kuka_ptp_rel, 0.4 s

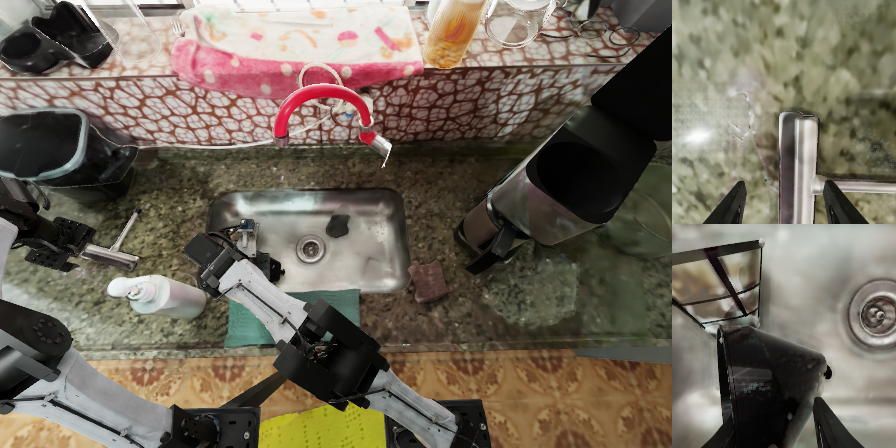R joints 54 146 118 -48 16 52, 358 173 -17, 36 2 -93, -1 -100 -2, 47. L joints 38 134 114 -59 -12 -36, 375 570 60, 3 28 -96, 97 -26 -4, 57. Camera 172 -26 679, 39 -2 -92, -3 -100 1

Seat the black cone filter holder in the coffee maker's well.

R: PTP_REL {A1 -1.11, A2 -5.76, A3 -10.78, A4 6.28, A5 2.67, A6 -2.01}
R: GRIP(41.8)
L: PTP_REL {A1 0.11, A2 -0.05, A3 -0.61, A4 0.64, A5 -0.01, A6 0.25}
L: GRIP(57.6)
